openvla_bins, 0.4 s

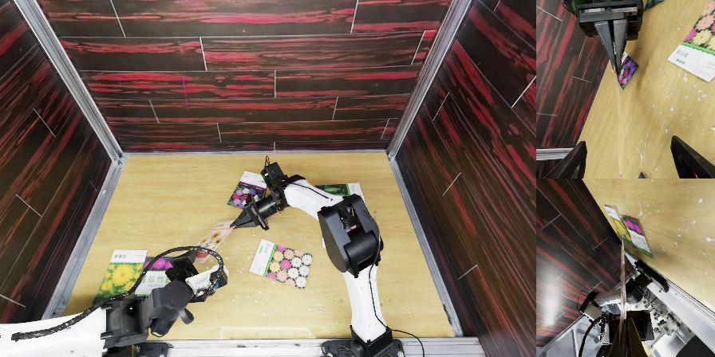R -99 137 840, -87 49 5, 48 82 30, 3. L -168 216 753, 32 -45 83, 42 86 30, 77. Camera 883, -1 -63 -77

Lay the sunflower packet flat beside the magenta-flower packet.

128 128 128 128 128 128 0 130 127 136 127 126 129 197
